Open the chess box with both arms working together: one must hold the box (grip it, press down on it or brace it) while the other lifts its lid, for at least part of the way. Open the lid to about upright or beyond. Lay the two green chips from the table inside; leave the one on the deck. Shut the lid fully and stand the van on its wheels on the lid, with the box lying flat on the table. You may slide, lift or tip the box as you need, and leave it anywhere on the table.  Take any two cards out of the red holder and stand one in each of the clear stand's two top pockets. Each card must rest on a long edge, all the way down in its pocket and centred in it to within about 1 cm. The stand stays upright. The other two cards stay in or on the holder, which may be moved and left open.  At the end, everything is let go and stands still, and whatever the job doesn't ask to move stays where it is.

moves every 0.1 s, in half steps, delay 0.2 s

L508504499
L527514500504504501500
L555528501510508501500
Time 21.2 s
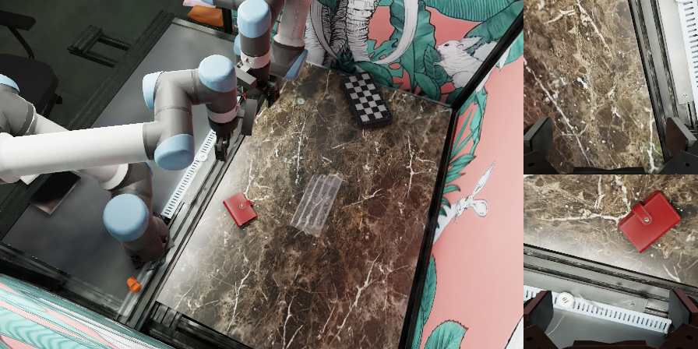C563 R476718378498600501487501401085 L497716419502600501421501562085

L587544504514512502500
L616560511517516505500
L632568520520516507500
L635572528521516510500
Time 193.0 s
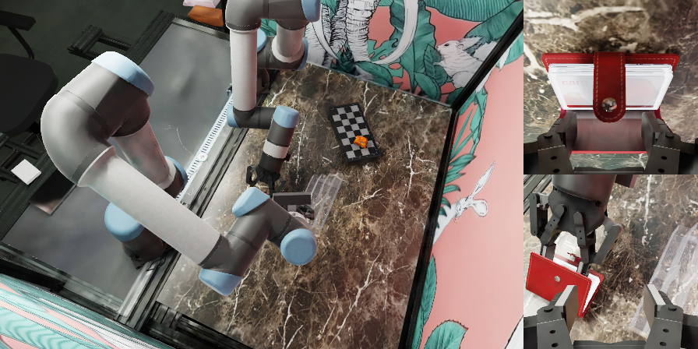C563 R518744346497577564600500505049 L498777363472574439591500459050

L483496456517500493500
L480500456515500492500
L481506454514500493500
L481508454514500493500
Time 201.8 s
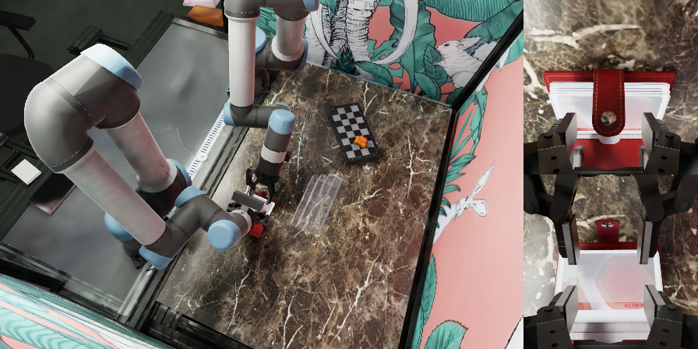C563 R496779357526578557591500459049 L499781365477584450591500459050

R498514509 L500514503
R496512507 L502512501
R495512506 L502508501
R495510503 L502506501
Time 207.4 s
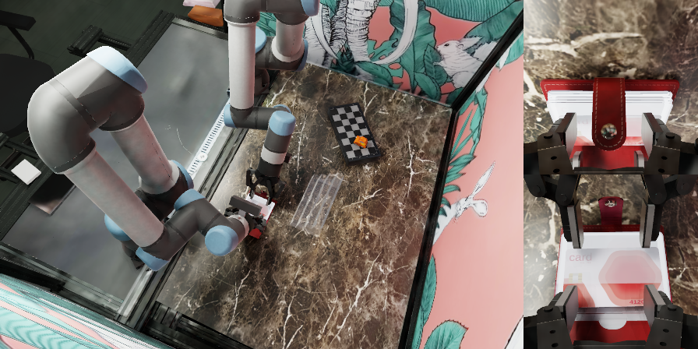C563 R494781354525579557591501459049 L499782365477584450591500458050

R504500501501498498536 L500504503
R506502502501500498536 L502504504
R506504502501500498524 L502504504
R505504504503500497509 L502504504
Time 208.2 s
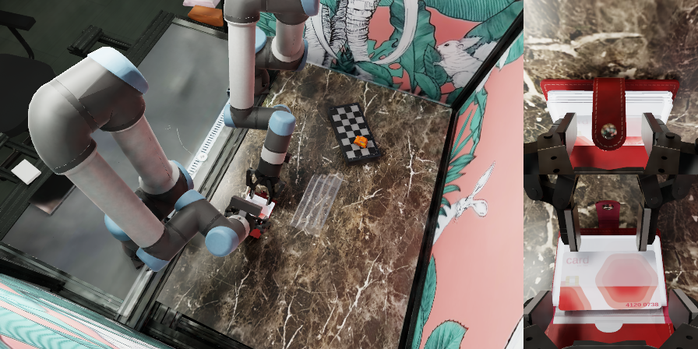C563 R494781354526578557591500459085 L499782365477584450591500458050

R502504504 L502504504
L502504504
L500504503
L500504503
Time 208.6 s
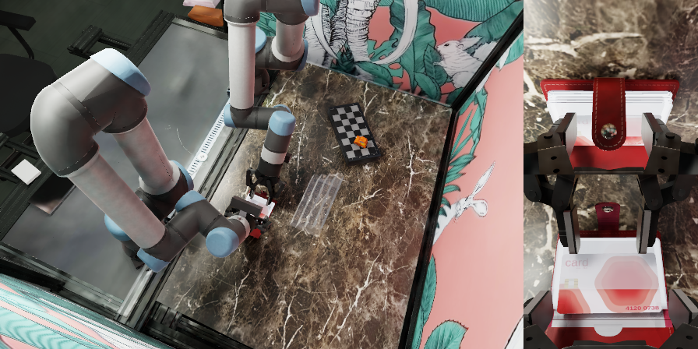C563 R495781355526577559591500459085 L499782365477584450591500458050

L502504504
L502504504
L502504504
L500504503
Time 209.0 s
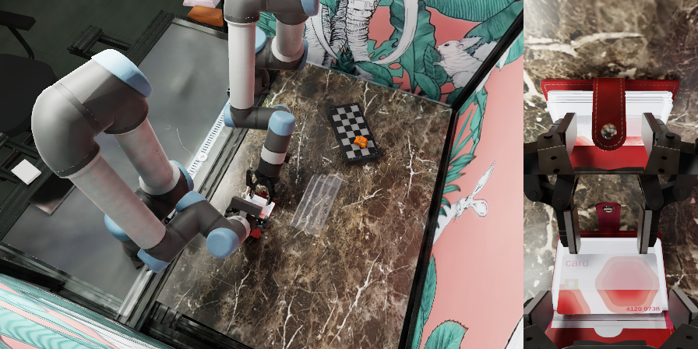C563 R495782355526576559592500460085 L499782365477584450591500458050

L500504503
L502504504
L502504504
L502504504
R506504508502500507500 L500504503
R514508515505500515500 L500504503
R512514513505500512500 L500504503
R511518509504500511500 L502504504
R506516505502500507500 L502504504
R503516503 L502504504
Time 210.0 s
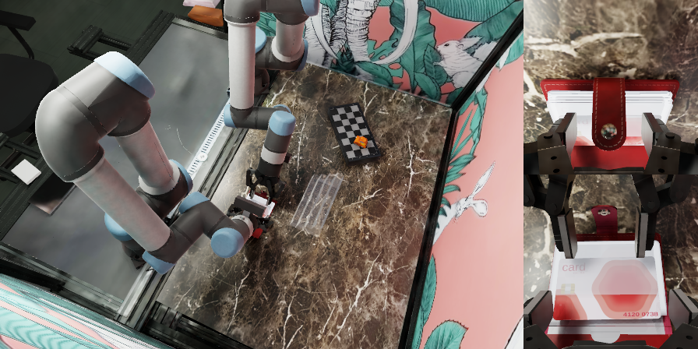C563 R496782356523576560592504460085 L499782365477584450591500458050

R499510502 L500504503
R497508503 L500504503
R492504503 L500504503
R489504506 L502504504
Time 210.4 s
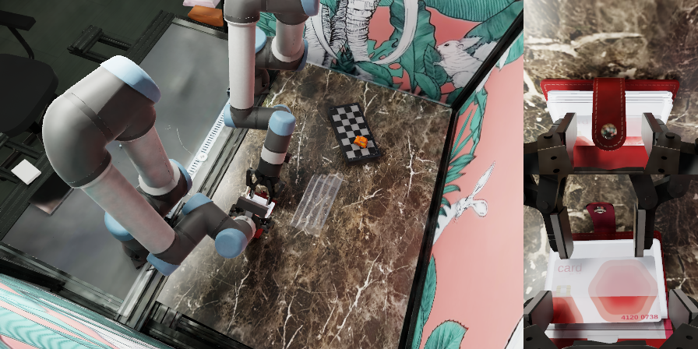C563 R497784356522577561591506460085 L499782365477584450591500458050

R486502507 L502504504
R486502507 L502504504
R489502504 L500504503
R492502503 L500504503
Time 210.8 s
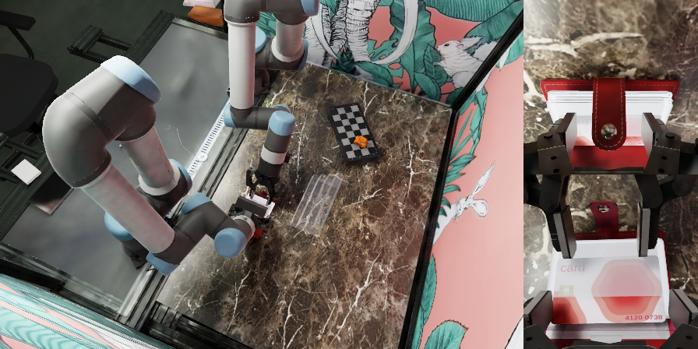C563 R496784357521577561591506460085 L499782365477584450591500458050

R493502502498502496500 L500504503
R494504500498502493500 L502504504
R494504500497502492500 L502504504
R497506500496502489500 L502504504
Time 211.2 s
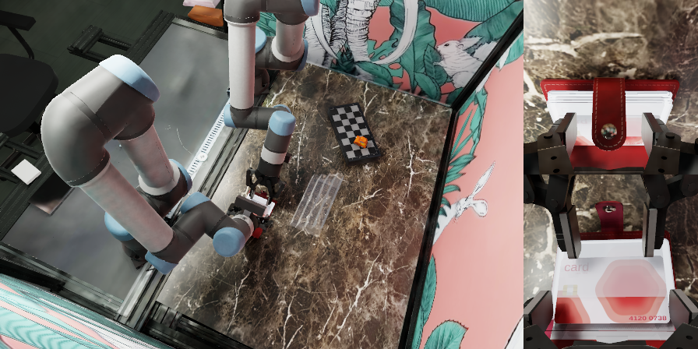C563 R495785357522577560591506460085 L499782365477584450591500458050

R497506500497500492500 L500504503
R497504500498500493500 L500504503
R500504500 L500504503
R501502498 L502504504
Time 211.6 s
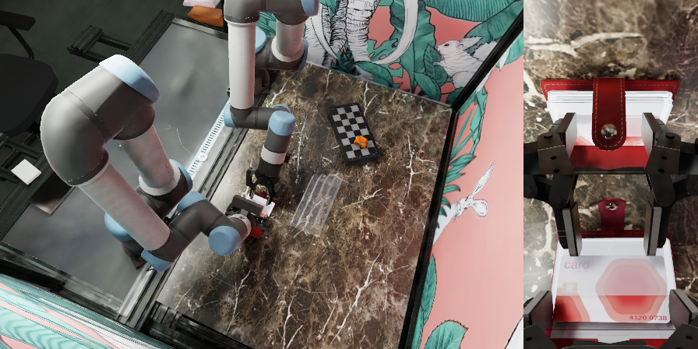C563 R495785357525577559591501459085 L499782365477584450591500458050

R503500497 L502504504
R504500495 L502504504
R502498494 L500504503
R502498494 L500504503
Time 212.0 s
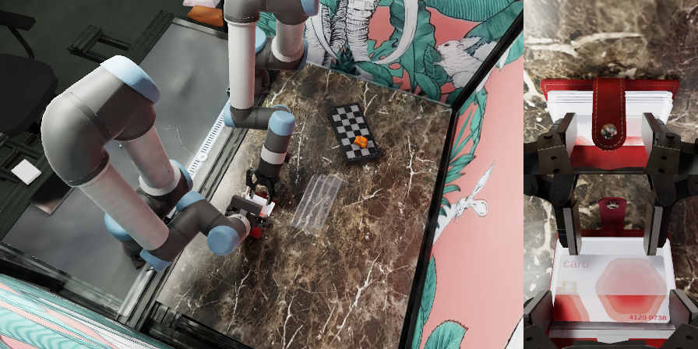C563 R495785357526577559591499460085 L499782365477584450591500458050

R501498493500500503494 L500504503
R501496493500500503494 L502504504
R499496492499500502487 L502504504
R498496490500500500487 L502504504
R498496485500500500482 L500504503
